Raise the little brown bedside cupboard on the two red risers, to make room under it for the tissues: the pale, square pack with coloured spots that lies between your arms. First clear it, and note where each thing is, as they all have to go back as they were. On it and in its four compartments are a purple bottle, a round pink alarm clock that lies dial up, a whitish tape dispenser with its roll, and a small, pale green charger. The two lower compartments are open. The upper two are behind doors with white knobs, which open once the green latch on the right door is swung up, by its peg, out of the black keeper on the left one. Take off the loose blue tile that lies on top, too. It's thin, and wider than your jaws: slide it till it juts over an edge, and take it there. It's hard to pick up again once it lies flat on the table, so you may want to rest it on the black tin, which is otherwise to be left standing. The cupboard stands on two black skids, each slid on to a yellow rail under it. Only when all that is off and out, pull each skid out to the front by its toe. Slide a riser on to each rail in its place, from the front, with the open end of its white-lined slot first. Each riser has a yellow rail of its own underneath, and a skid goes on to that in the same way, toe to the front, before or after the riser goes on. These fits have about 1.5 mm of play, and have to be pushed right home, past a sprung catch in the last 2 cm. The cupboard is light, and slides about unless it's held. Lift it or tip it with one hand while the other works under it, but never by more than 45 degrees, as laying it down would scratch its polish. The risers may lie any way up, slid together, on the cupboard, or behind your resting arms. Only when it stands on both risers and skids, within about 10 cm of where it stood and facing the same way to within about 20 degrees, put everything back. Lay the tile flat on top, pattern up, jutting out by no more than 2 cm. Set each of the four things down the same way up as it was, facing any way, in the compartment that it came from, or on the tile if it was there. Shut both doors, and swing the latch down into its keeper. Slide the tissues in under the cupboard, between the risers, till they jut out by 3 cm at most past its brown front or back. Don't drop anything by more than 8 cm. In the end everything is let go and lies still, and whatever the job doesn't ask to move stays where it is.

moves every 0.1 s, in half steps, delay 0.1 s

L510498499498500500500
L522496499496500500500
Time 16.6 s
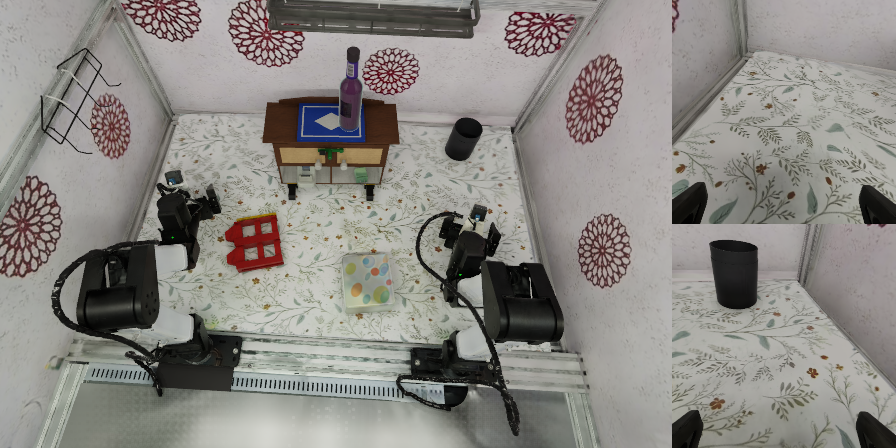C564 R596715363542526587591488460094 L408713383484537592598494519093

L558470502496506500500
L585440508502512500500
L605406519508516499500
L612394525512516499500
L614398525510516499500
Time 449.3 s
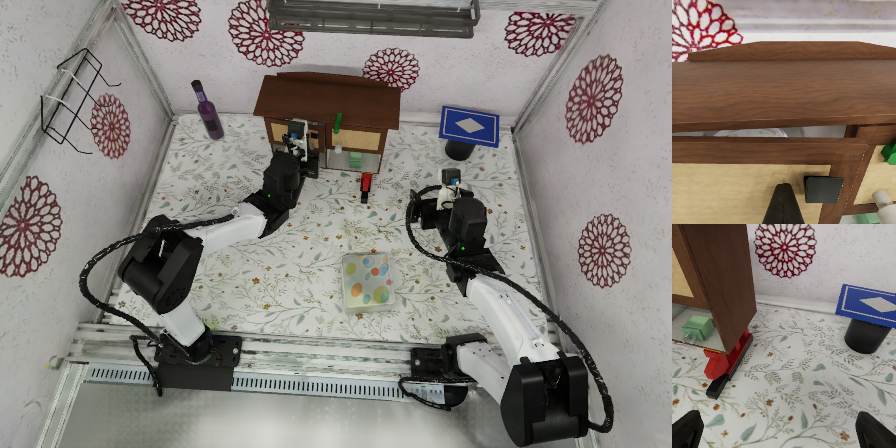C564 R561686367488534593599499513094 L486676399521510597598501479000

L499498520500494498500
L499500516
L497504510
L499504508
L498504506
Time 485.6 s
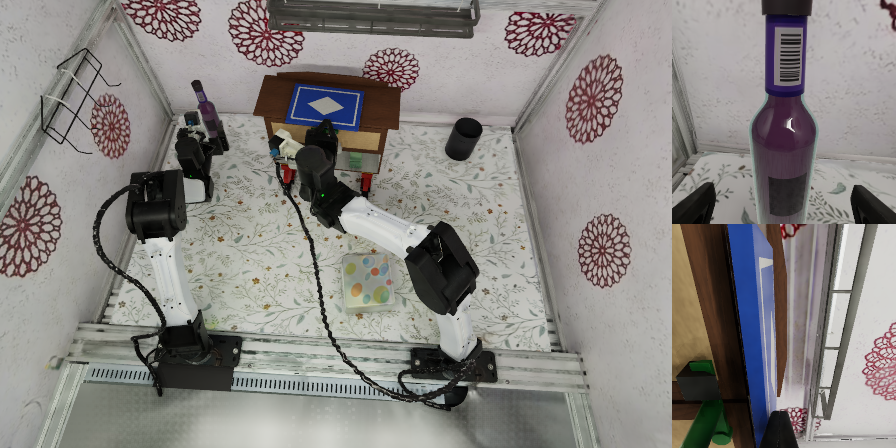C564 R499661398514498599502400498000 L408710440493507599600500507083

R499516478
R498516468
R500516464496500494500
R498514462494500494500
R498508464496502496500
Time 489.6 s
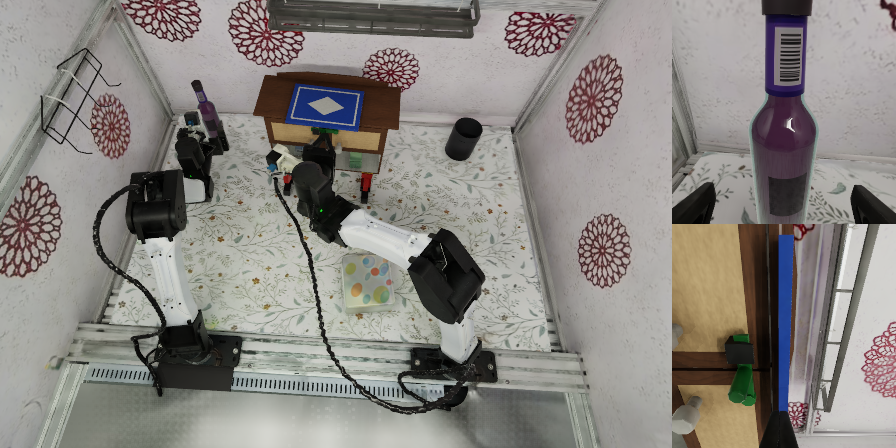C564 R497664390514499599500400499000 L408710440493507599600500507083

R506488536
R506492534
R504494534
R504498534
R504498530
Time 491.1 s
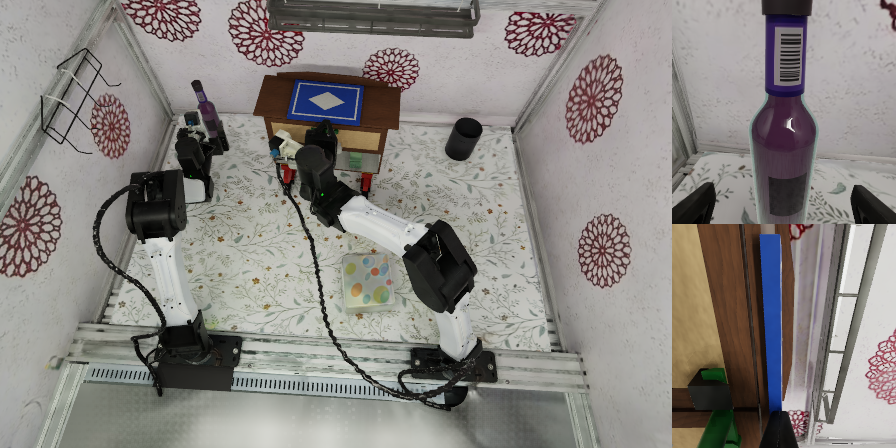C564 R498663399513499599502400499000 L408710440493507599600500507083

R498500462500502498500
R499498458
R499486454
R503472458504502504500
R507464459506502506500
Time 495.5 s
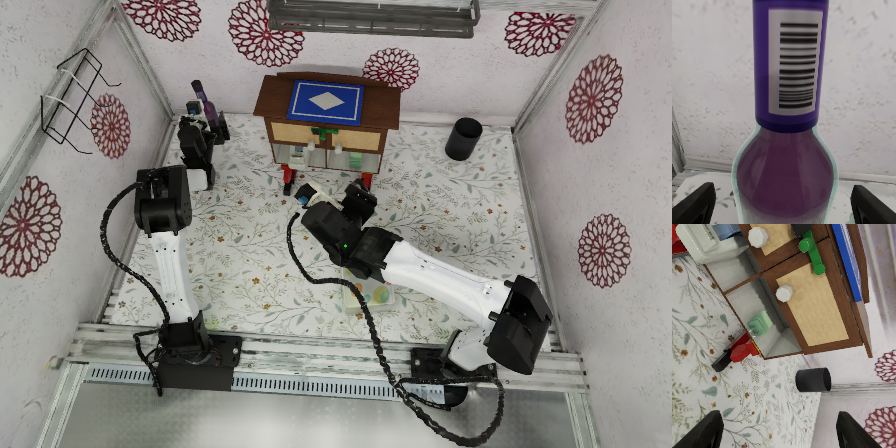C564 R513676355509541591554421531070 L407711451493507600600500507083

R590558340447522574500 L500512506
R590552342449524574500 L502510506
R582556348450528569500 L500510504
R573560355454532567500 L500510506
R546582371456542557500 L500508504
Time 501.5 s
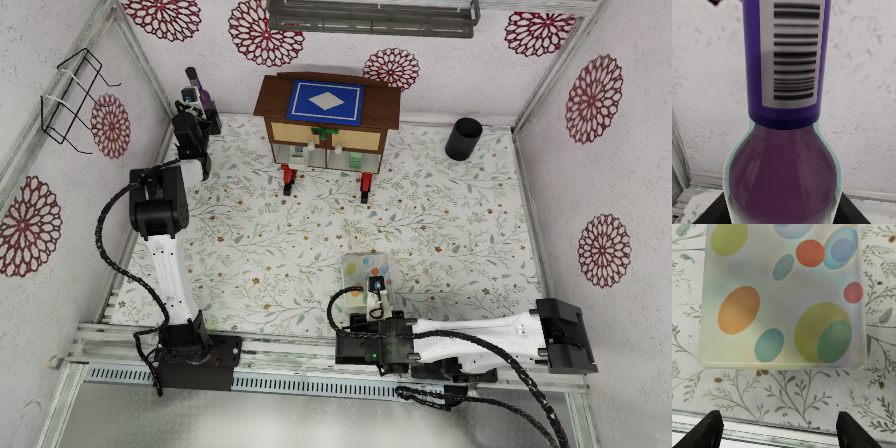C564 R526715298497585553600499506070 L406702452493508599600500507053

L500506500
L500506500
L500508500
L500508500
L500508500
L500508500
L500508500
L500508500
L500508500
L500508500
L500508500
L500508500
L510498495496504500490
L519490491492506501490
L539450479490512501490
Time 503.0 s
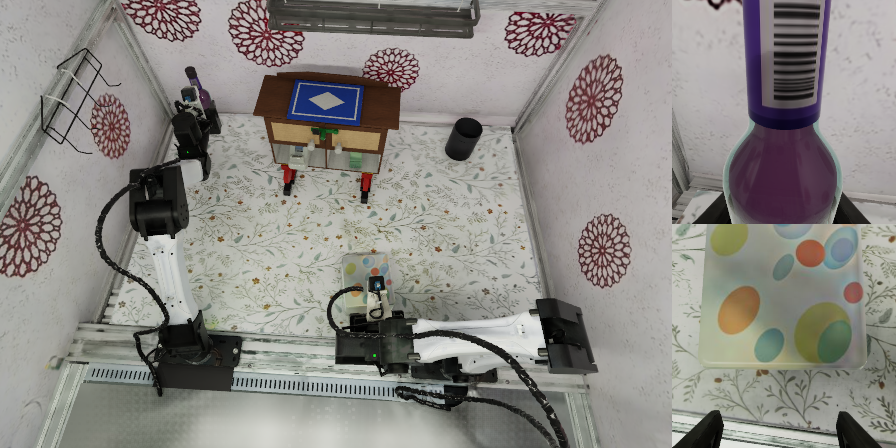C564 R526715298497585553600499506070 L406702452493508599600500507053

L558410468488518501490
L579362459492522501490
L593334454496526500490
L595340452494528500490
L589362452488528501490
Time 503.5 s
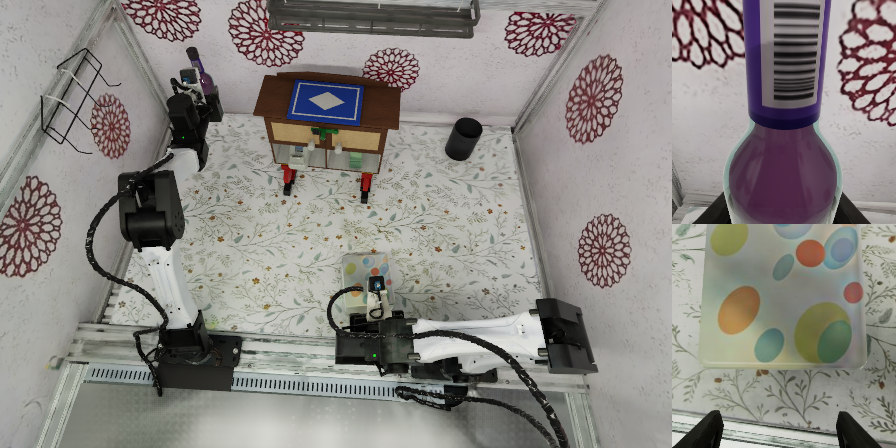C564 R526715298497585553600499506070 L414685448499510599600500501053

L583374456484526501490
L581376455484526501490
L583368450486526501490
L585360446488526501490
L591362444492526503490
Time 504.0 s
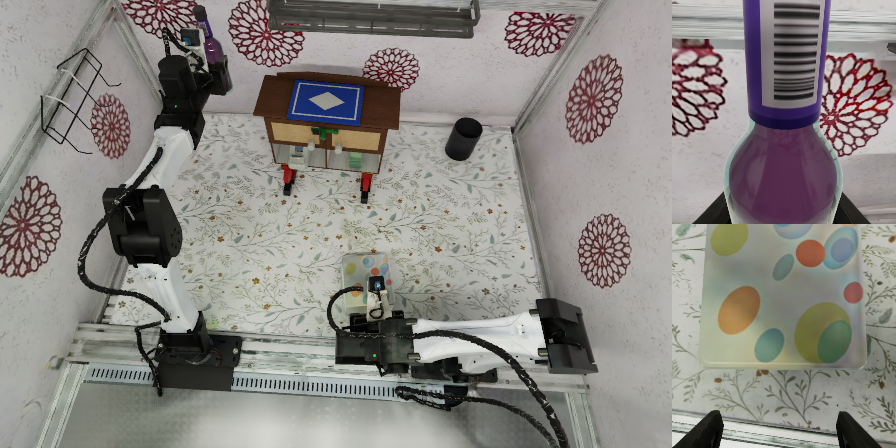C564 R526715298497585553600499506070 L430651441514511598599500486053

L596368442494526502490
L616400438496526502490
L632428439498528502490
L650478440494528502490
L655506444490526503490
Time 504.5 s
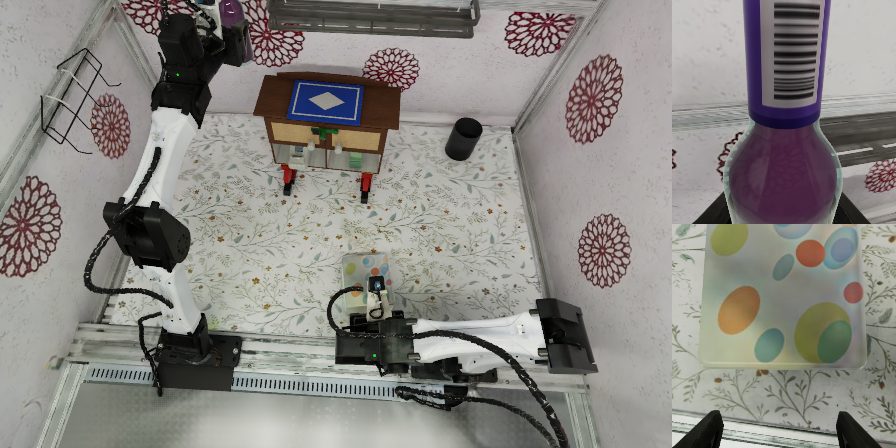C564 R526715298497585553600499506070 L449625434528505596596500472053

L655512442492524505490
L652508440494522504490
L650506440496522502490
L651506442496522502490
L641508449496520502490
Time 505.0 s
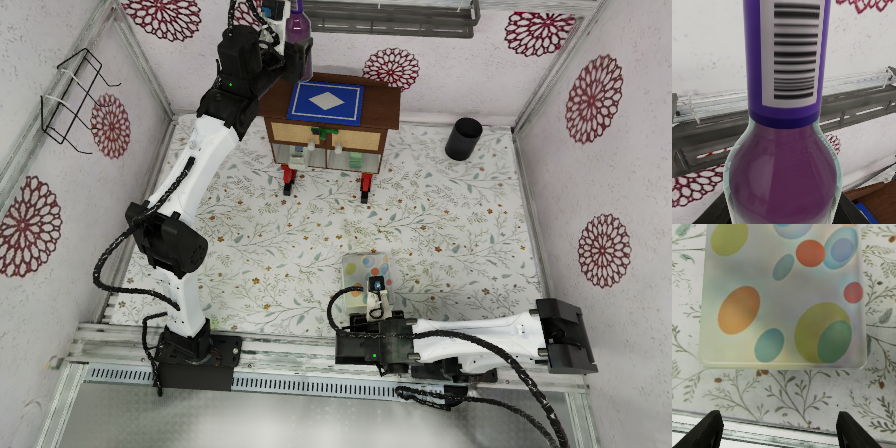C564 R526715298497585553600499506070 L487626421549508587587501451053

L632516461496518502490
L595540482496512502490
L562558498496506502490
L529566508492500505490
L509568513492496505490
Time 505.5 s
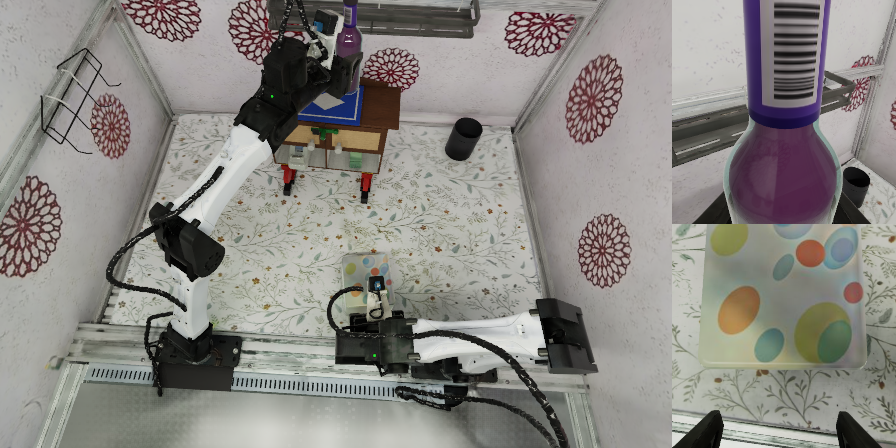C564 R526715298497585553600499506070 L510625412560505580580501440053

L503546510494496504490
L500528506
L498506500
hold
L500506500
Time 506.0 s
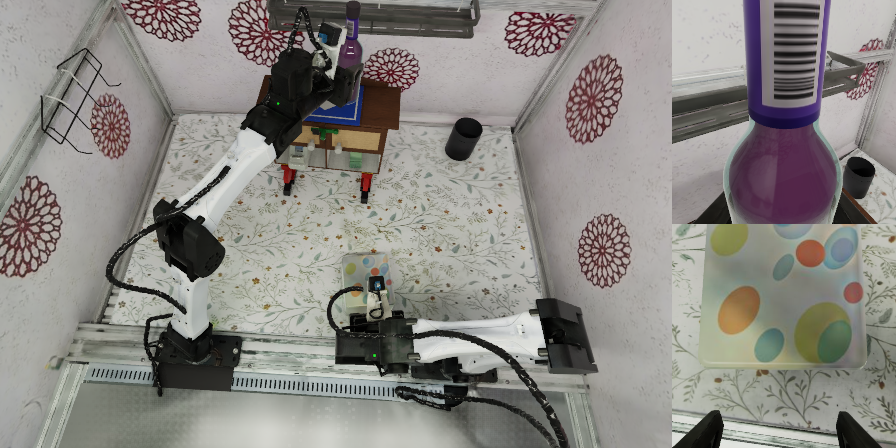C564 R526715298497585553600499506070 L511633414558509581581501441053

L500506500
L500506500
hold
hold
hold
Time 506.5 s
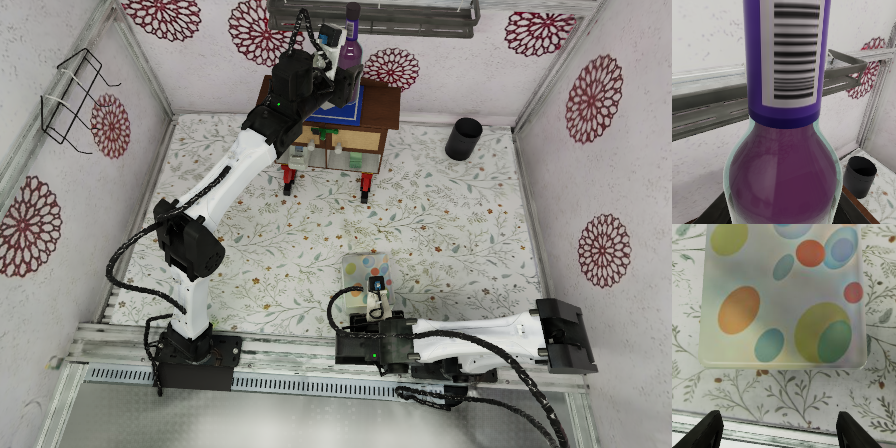C564 R526715298497585553600499506070 L510635414558510581581501442053

L498496498
L498496498
L498496498502500498490
L498498498
L496504498504502498490
L494504496
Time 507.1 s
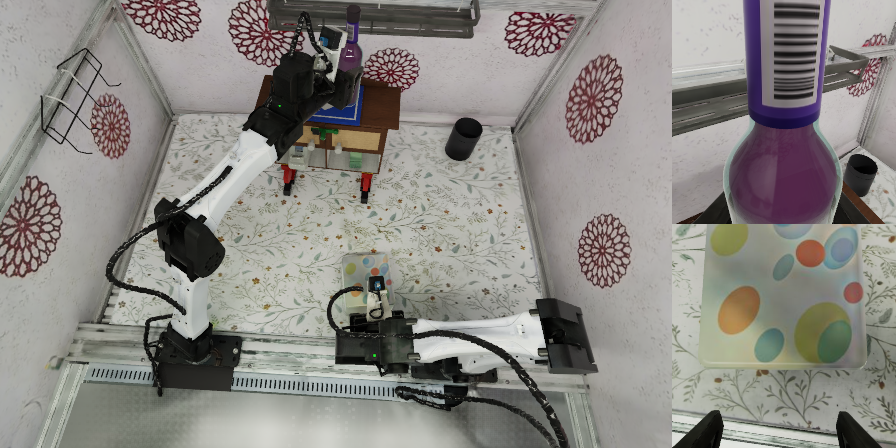C564 R526715298497585553600499506070 L511637414558511581581501442053

L492508495
L490508495502500498490
L490502497
L490506499
L492506501
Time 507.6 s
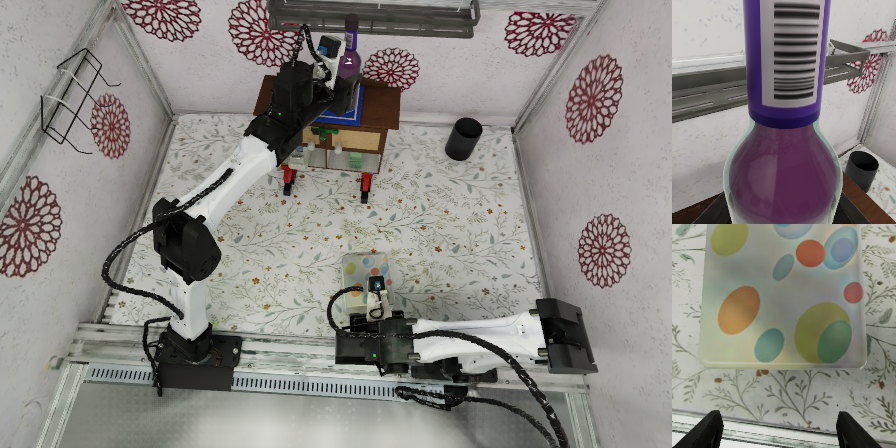C564 R526715298497585553600499506070 L510640413558509581581501442053

L492506501
L492506503498500502532
L492506503498500502532
L492510503496500502522
L494524504492500505500
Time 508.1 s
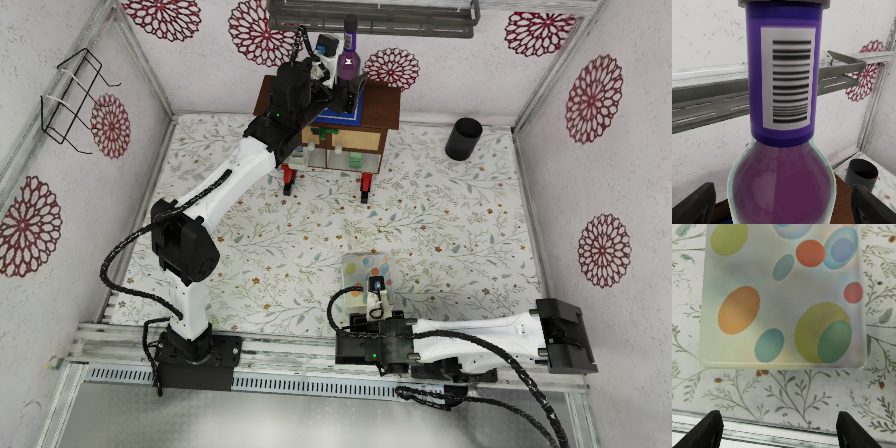C564 R526715298497585553600499506070 L510637413558505581581501442083

L497536508490500507500
L500540506488500507500
L502538504490502507500
L504534504490502507500
L504524502494502504500
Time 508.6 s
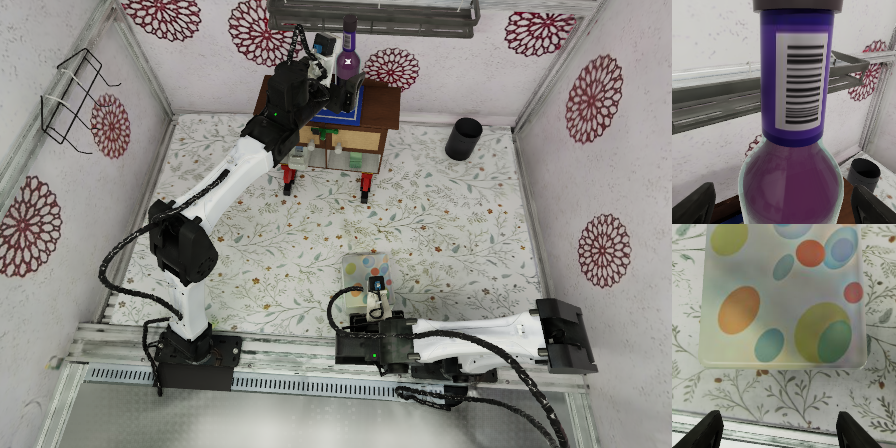C564 R526715298497585553600499506070 L508638413558507581582501442083

L504514502
L504508504
L504508504
L502506504
L502506504
L502506504
L502506504
L502506504
L502506504
L502504502
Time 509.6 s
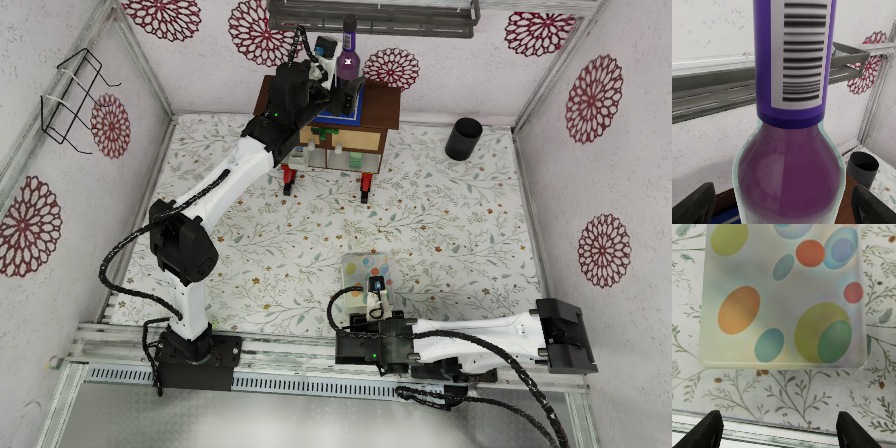C564 R526715298497585553600500506070 L509640413558509581581501442083

hold
hold
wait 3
R496506500500500502500 L493494492
R490512501500500506500 L489492483
R488530505500500506500 L469486462
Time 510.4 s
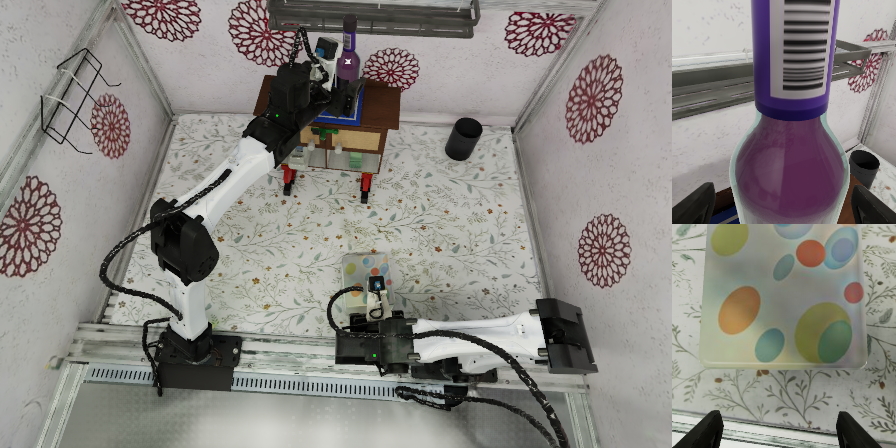C564 R525715298497585553600500506070 L509642414558510581581501442083

R491546509 L450466439502498498500
R497556514500498500500 L421448421506492494500
R497554520500496500500 L400436418509484491500
R494540528502490500500 L381468424507478491500
R490532533502484500500 L371506434502472494500
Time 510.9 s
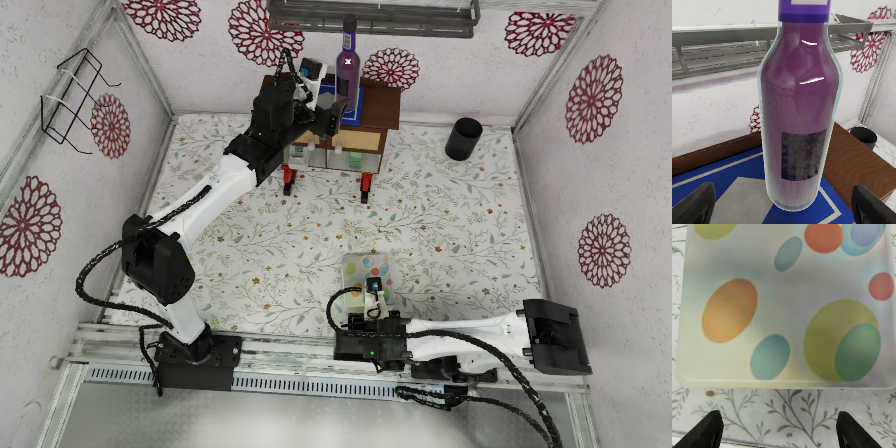C564 R525723301496585553600500506070 L498646403556516582583501444083

R492520537506470500500 L368540441494470498500
R496514536508458499500 L370552442492470499500
R496506536510448501500 L370548442494468498500
R490500537510442505500 L368542441496468496500
R481496543512440507500 L368538443496466496500
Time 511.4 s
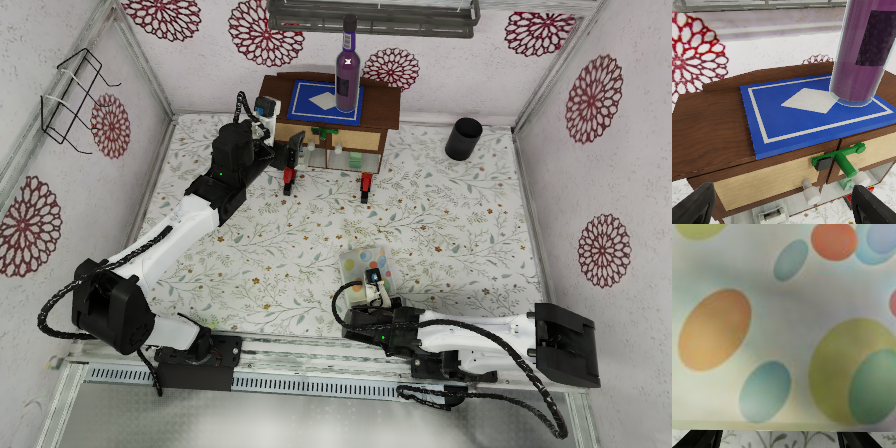C564 R527727309489583555598498522070 L473661390540524588591500458083

R473496546515438509500 L368540443496466496500
R461492555519440511500 L370546442496466498500
R454490559521440515500 L370556442494468498500
R444486568523448519500 L374562440490470501500
R437484574523454521500 L378564440490472501500
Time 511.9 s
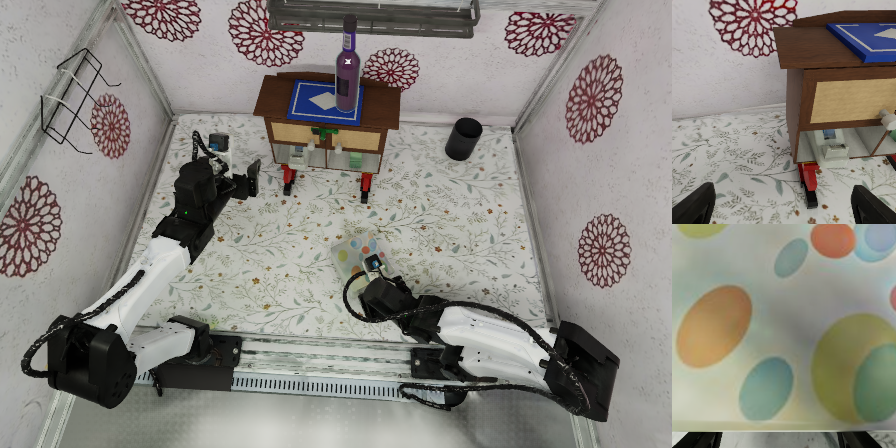C564 R528728320474579556589497546070 L446674379520530593598500479083

R429484575523468521500 L402552448492478501500
R427482573522478523500 L427542459492484501500
R421474573524494525500 L464520476496494500500
R417462578526506526500 L487506485
R415458580528518526500 L501498490
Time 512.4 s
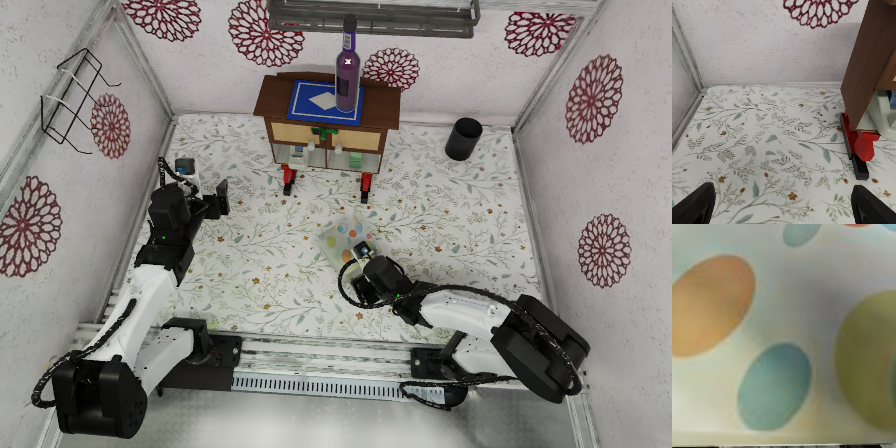C564 R522732332466575556583496555070 L427684371505535594600500494083

R421460575528530524500 L503496492
R424464563526538524500 L501496492
R430468557524546523500 L501496492
R443472550521550521500 L500498494
R453478543519552517500 L500500496
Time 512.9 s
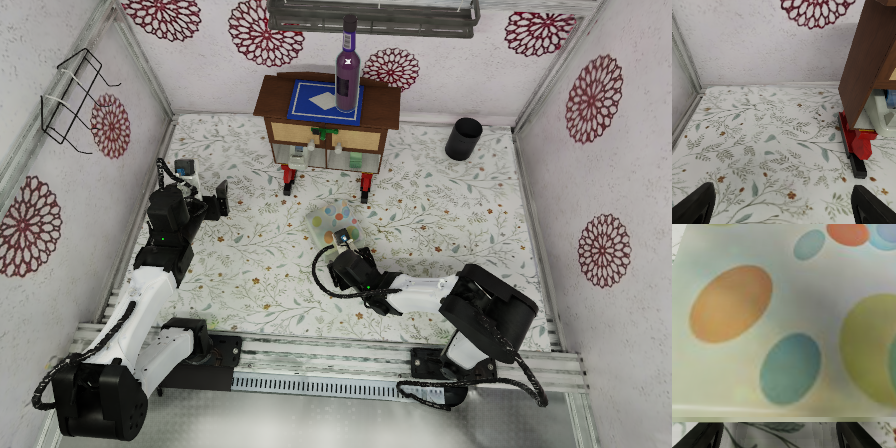C564 R508731343474567570592495540070 L428683370506534594600500493083

R464484538517552513500
R470490534515552509500
R478494532512552507500
R484496527512552503500
R486498527512550503500
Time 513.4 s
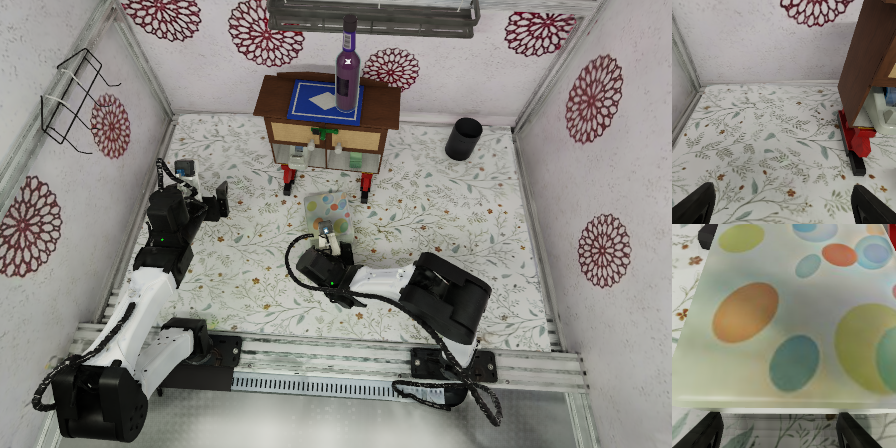C564 R498729350492559580599496512070 L428684370507535594600500493083

R484498525512548501500
R481500521510538503500
R477498518508528503500
R493502509506518502500
R500502502504510500500
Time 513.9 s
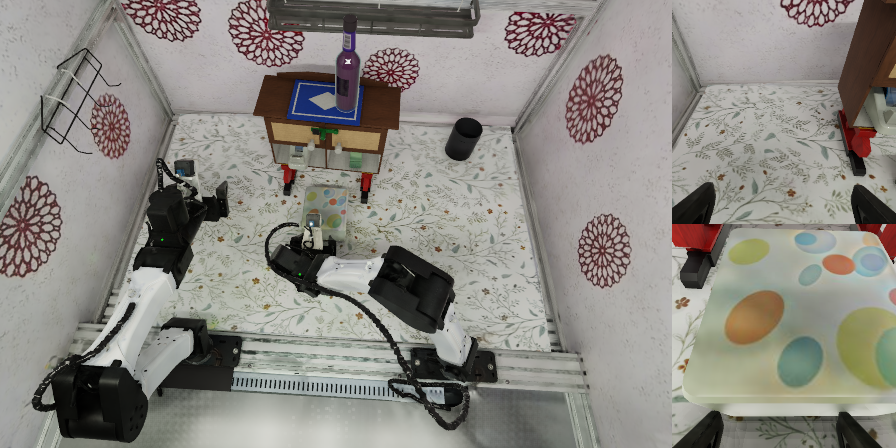C564 R491728356509555583599499490070 L428684370507535594600500493083

R506504498504506500500
R504504498
R502504498
R502504498
R502504498
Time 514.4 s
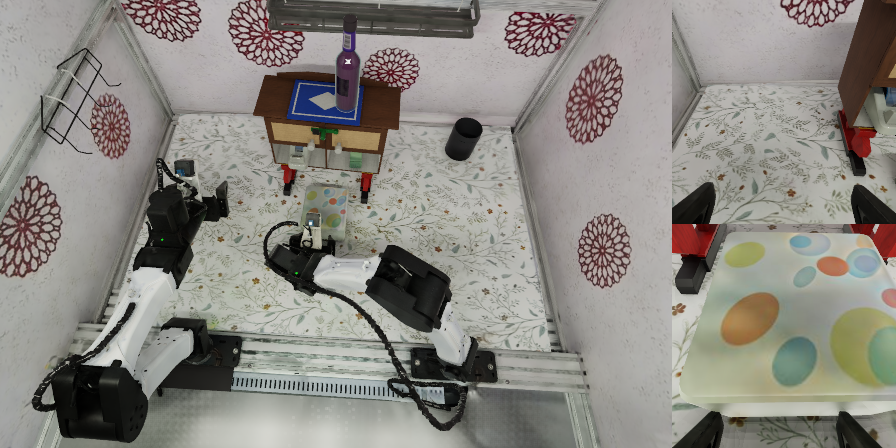C564 R492728356512554583599499487070 L428684370507535594600500493083

R500504498
R500504498
R500504498
hold
hold
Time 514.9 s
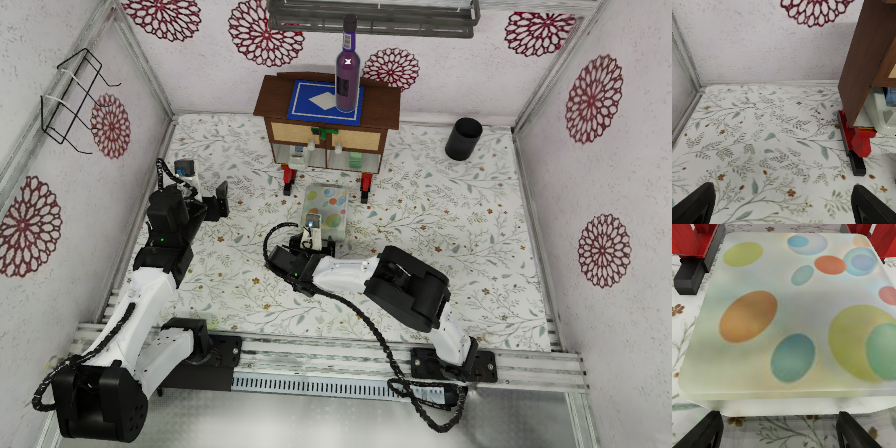C564 R492728356512553584599499486070 L428684370507535594600500493083

hold
hold
hold
hold
hold
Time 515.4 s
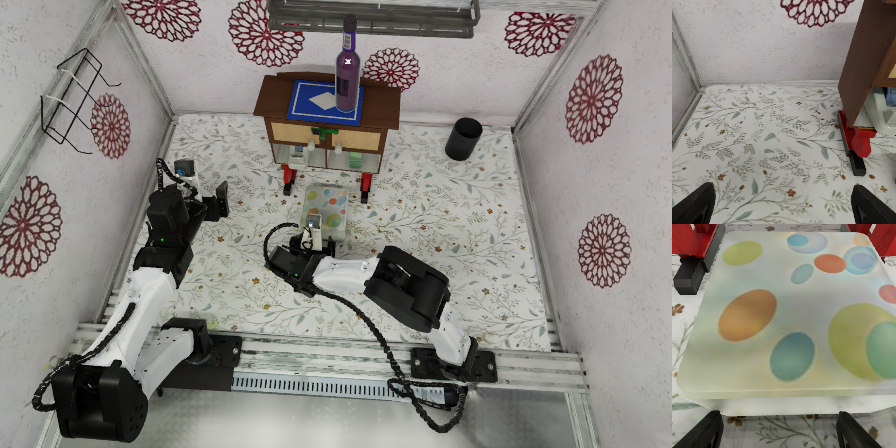C564 R492728356512553584599499486070 L428684370507535594600500493083

hold
R497494512504494502500
R496488524510490503500
R505482544516486503500
R512474561522486503500
R513468577524488504500
R506462584526490506500
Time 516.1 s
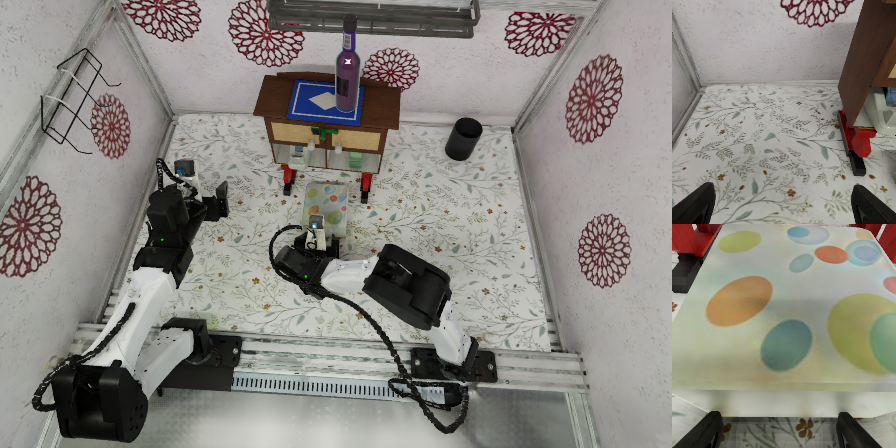C564 R495731360509548587600497491070 L428684370507535594600500493083

R494462585526492506500
R491474581524492504500
R497492576520494499500
R499498576516494495500
R495490580512496501500
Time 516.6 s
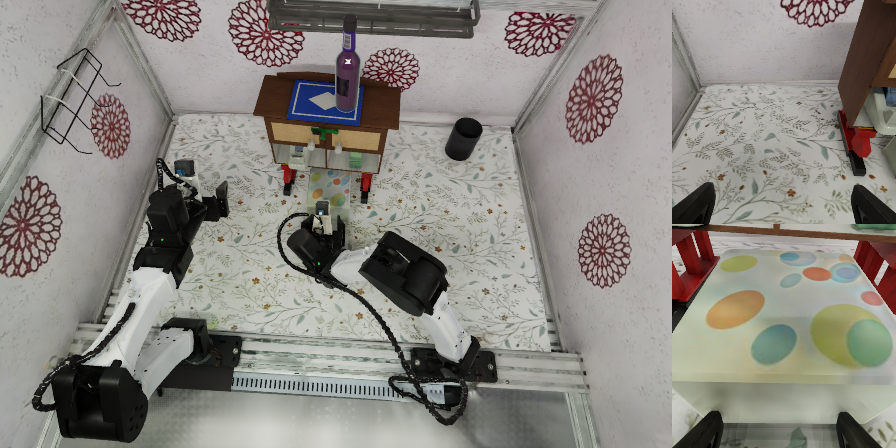C564 R498730373509537592600496492070 L428684370507535594600500493083

R490478587511498507500
R486472587509500509500
R486476585505498508500
R487484581502500504500
R491490581500502502500
